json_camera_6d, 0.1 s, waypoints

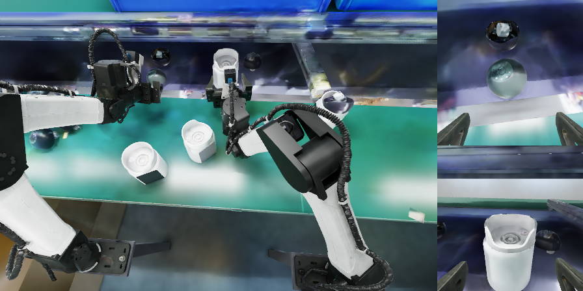R 29 -216 651, -5 -93 37, 100 -7 -2, 93. L -243 -206 691, 17 -49 85, 98 16 -11, 93. Camera 601, -3 -42 -91
{"right": {"position": [0.029, -0.216, 0.651], "rotation": [-0.041, -0.371, -0.928, 0.998, -0.066, -0.018], "gripper": 0.093}, "left": {"position": [-0.243, -0.206, 0.691], "rotation": [0.080, -0.855, -0.513, 0.982, 0.157, -0.109], "gripper": 0.093}}

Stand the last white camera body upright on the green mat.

{"right": {"position": [0.024, -0.249, 0.659], "rotation": [-0.039, -0.375, -0.926, 0.997, -0.069, -0.014], "gripper": 0.094}, "left": {"position": [-0.244, -0.228, 0.718], "rotation": [0.076, -0.862, -0.501, 0.984, 0.147, -0.103], "gripper": 0.094}}
